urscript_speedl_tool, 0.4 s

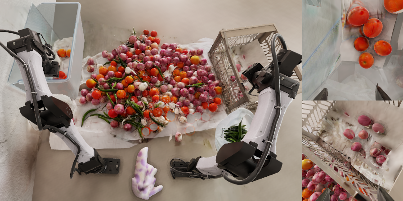R 449 578 328, 33 77 55, 68 22 -70, 57. L -484 656 367, -34 94 6, 94 33 10, 56. Camera 837, 1 94 34, 100 -1 0

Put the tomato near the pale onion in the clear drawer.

speedl(in_tool([0.000, 0.000, 0.000, 0.00, 0.00, 0.00]), a=5) # right
rq_move(98) # right
speedl(in_tool([-0.018, -0.027, -0.173, -0.14, 0.43, -0.41]), a=5) # left
rq_move(100) # left
